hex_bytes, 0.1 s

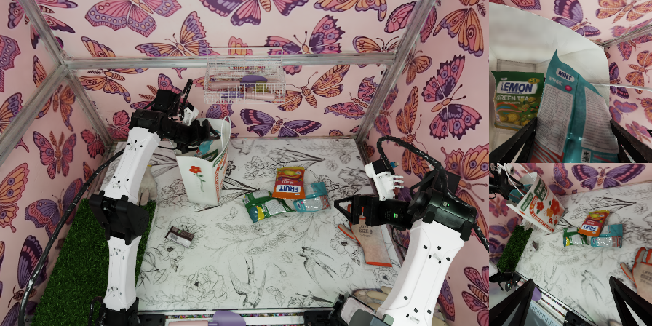R 267 584 340, -53 62 58, 85 42 32, 94. L -125 636 604, 64 70 33, 76 -64 -10, 84. Camera 898, 0 78 63, 100 0 0

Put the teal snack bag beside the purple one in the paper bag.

8008008008008008000008027CC82A82B7F47EB29B
